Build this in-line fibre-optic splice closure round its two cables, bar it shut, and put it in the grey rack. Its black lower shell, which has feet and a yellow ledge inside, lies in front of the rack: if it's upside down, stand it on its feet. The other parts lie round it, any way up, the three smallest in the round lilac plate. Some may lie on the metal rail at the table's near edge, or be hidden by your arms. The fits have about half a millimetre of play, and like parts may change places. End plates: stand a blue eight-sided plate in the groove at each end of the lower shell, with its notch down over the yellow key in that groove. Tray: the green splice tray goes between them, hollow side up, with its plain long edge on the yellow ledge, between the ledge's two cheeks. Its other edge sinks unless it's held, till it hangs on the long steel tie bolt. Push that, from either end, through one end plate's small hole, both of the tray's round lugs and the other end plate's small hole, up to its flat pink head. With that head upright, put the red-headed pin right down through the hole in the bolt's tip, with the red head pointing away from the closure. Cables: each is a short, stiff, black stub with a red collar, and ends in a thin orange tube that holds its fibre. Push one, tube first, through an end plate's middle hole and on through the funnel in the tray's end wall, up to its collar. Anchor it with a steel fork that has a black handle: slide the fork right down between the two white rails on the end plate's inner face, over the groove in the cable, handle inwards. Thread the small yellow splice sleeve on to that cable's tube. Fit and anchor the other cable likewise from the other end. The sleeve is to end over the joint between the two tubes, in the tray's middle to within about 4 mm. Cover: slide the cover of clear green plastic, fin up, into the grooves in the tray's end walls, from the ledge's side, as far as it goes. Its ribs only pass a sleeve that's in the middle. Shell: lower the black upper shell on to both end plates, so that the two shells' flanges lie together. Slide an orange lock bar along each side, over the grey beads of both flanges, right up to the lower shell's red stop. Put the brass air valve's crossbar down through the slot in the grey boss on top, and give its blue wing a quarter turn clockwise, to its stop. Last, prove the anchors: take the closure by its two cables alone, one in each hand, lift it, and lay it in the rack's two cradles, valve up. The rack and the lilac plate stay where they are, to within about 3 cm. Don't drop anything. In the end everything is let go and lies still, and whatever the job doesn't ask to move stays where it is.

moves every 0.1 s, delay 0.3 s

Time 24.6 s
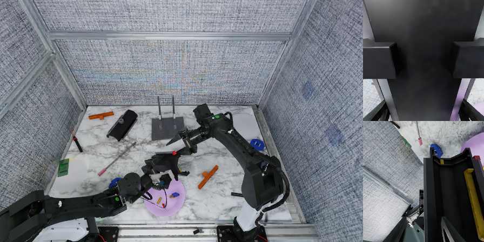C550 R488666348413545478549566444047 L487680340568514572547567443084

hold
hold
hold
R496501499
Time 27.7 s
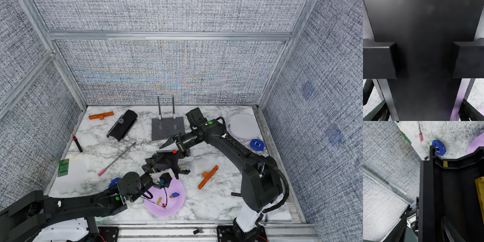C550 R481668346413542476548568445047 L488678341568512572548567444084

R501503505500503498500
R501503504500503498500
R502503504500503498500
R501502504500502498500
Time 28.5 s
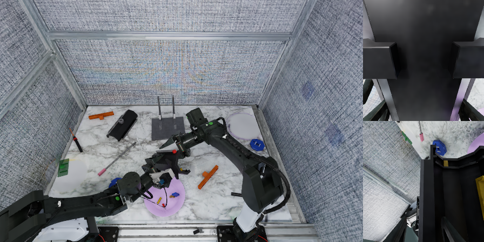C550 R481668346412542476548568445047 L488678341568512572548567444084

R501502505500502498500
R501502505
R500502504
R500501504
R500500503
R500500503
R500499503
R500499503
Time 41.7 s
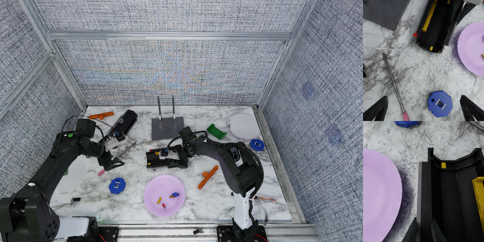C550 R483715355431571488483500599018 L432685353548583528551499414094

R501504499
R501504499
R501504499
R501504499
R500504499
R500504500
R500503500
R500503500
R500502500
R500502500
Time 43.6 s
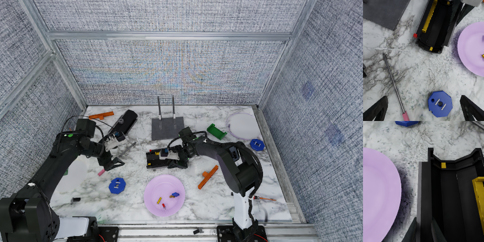C550 R483715355430571488483500599022 L432685353548583528551500414094

R495466493498501497534 L463486532
R486450491499501496515 L465488528
R465450481500505494500 L472490521499502499500
R450458474500510491500 L477492517
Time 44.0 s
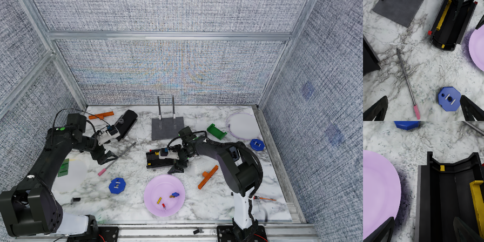C550 R482714355429570488483499598087 L422682360546583532557501418094

R441476470499517490500 L485495511498501499500
R439490474498523491500 L489497509
R439498484499528495500 L493499506497500499500
R437502493500531499500 L494499506
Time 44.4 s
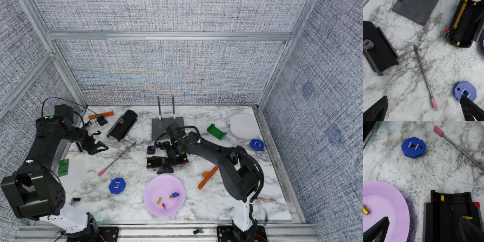C550 R467700348430571487480498598095 L411679368545582534558502418094

R438510499500530502500 L497501504
R440514501500528504500 L499501503
R454512507501523504500 L500502502
R465507512502518505500 L500502503
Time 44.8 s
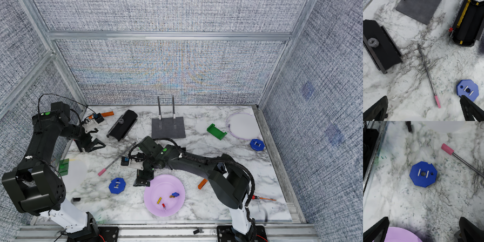C550 R446700334432573495493501600095 L408677370545583534558502419094

R475503515503514504500 L500502503
R478501515504511504500 L500502504
R483501513504509503500 L500502504
R488503510503507502500 L500502504
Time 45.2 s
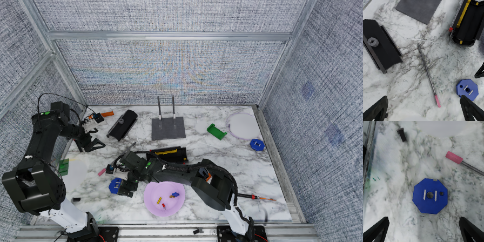C550 R432707329431573502506503600095 L408677370545583533558501419094

R493503511503507501500 L500502504
R494503512503507501500 L500502504
R494505512504506501500 L500502503
R494507511504506501500
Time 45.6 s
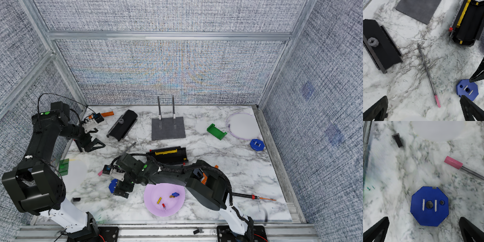C550 R427709330430571504509503600095 L408677370545583533558501419094

R495511510503506500500
R497513510503506500500
R499511510503506499500
R500508510503506499500
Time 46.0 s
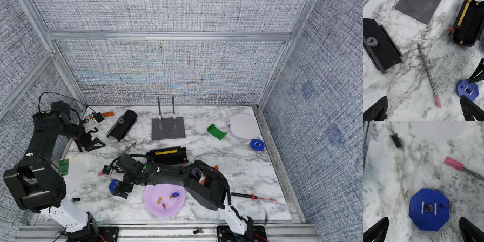C550 R426711330429570505509503600095 L408678371546583532558500418094

R501507509503506499500
R502507509502506499500
R502507509502506498500
R503508508502506498500
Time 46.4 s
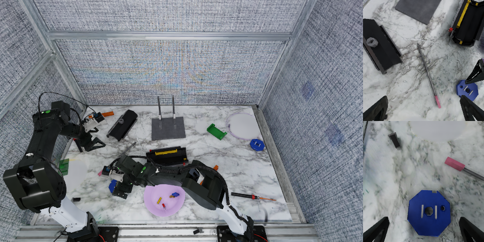C550 R425712330428570505509502600095 L408678371546583532558500418094

R503508508502506498500
R503509508502506497500
R504509508502506497500
R504509508502506497500
R504508508502506497500
R504509509502506497500
R504509508502506497500
R504508508502506497500
R504509508502506497500
R504509508502506497500
R504509508502506497500
R504508508502506497500
R504509508502506497500
R503508507501505498500
R503508506501504498500
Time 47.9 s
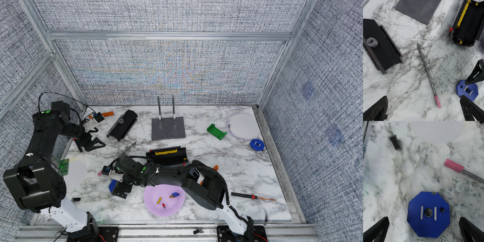C550 R425712330428569506510502600095 L408678371546583532558500418094

R503507506501504498500
R503506506501504498500
R503506506501504498500
R503506506501504498500
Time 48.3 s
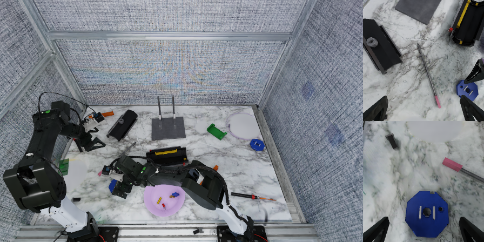C550 R425712331428569507511501599095 L408678371546583532558500418094

R503506506501504498500
R503506506501504498500
R503505505501503499500
R502504504
R501502502
R500500502
R500499502
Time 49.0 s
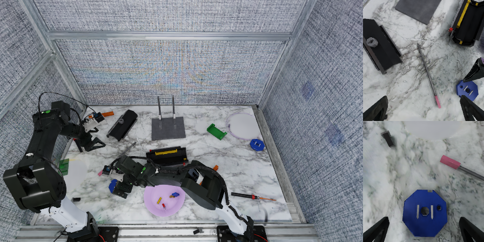C550 R425714332429570509513500599095 L408678371546583532558500418094

hold
hold
hold
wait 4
R500505501
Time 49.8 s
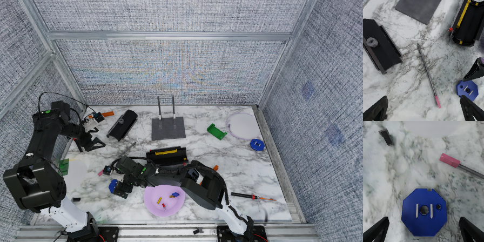C550 R426714332430570509513500599095 L408678371546583532558500418094

R500511500
R500517500500501499500
R500520500
R499520500
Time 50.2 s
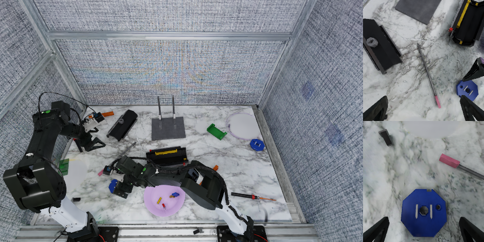C550 R426714332429570510514500599095 L408678371546583532558500418094

R499518499
R498513499
R497509499
R497504499
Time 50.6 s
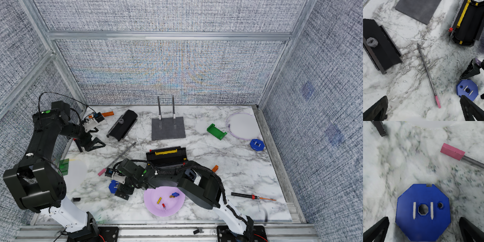C550 R426721332430571510515500599095 L408678371546583532558500418094

R497502499
R498501498
R499501498
R499502498
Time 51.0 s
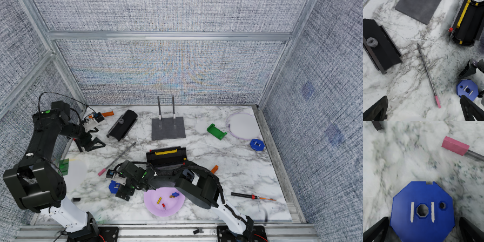C550 R426723332430571511515500599095 L408678371546583532558500418094

R500502497
R500502497
R500502497
R499502498
R499501498
R499501498
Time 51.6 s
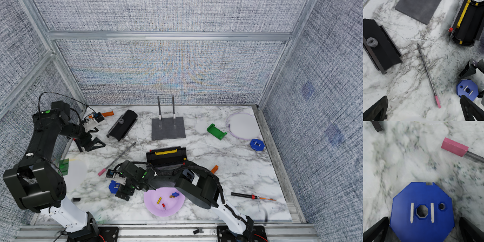C550 R426723333430570511515500599095 L408678371546583532558500418094

R499501498
R499501498
R499501498
R499501498
R499501498
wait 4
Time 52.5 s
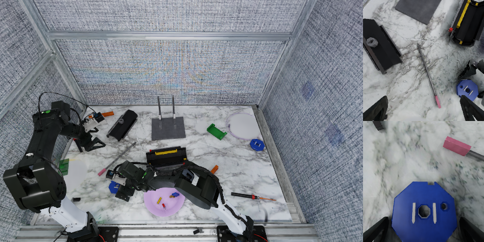C550 R426724332430571510515500599095 L408678371546583532558500418094

R500499501500500500460
R500499501500500500460
R500499501500500500460
R500499501500500500460
R500499501500500500460
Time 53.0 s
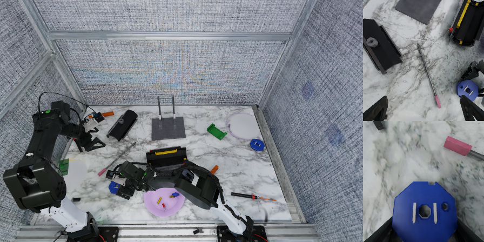C550 R426724332430571510514500599076 L408678371546583532558500418094

R500499501500500500460
hold
hold
hold
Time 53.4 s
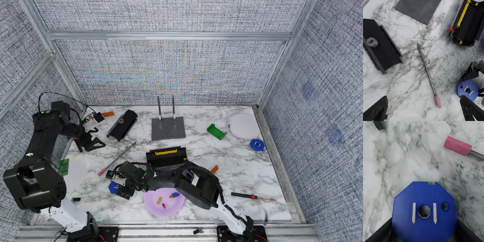C550 R426724332430571510514500599075 L408678371546583532558500418094

hold
R500489500
R500479500
R509462505494504499490
R517445509489509499490
R529432515479517499490
R536423521472525500490
R540428523467530501490
R544441518463532499490
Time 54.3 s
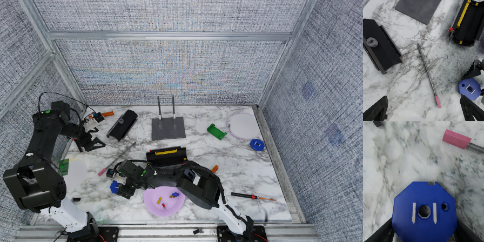C550 R429721332435575508519506598075 L408678371546583532558500418094

R546458511461532497490
R546466506460532496490
R545467505460533497490
R543464505461533498490
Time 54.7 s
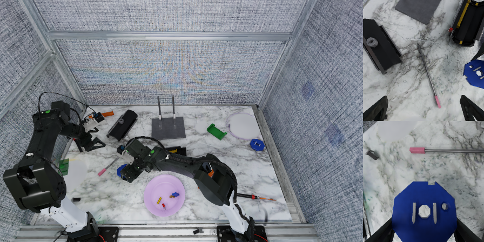C550 R438704341437577507544528585075 L408678371546583532558500418094

R541461506463534499490
R540460505464534500490
R540462504464535500490
R540464503464535499490
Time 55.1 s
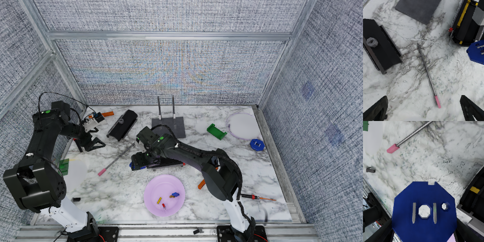C550 R453700347444583497574552544075 L408678371546583532558500418094

R539466504465536499490
R538467504465536500490
R538469504465536500490
R538469505466536500490
